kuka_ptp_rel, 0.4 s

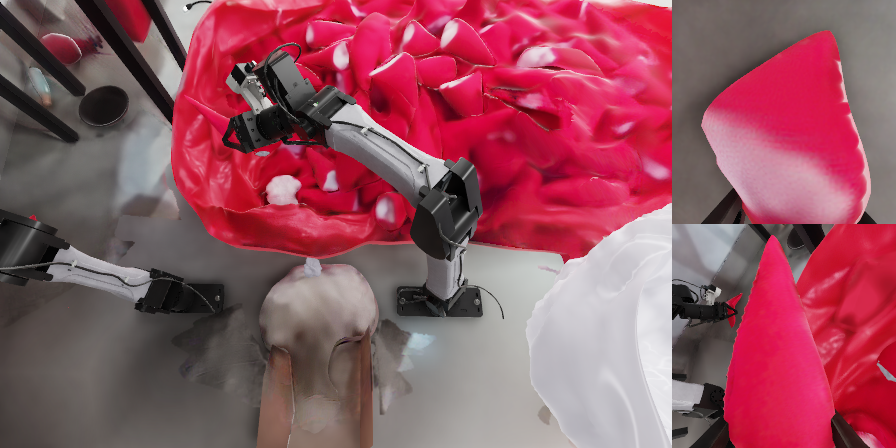R joints 48 109 103 -35 -27 22, 293 137 261, 11 81 -57, 66 -49 -57, 54. L joints 76 105 64 -29 10 24, 118 681 32, 23 27 -93, 77 -64 0, 58. Camera -102 -75 854, 33 2 -94, 2 -100 -1

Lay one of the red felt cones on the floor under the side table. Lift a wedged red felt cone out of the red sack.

R: PTP_REL {A1 -0.01, A2 0.04, A3 -0.07, A4 0.14, A5 -0.01, A6 -0.01}
R: GRIP(51.3)
L: PTP_REL {A1 -0.02, A2 -0.01, A3 -0.07, A4 0.23, A5 0.14, A6 0.06}
L: GRIP(54.4)
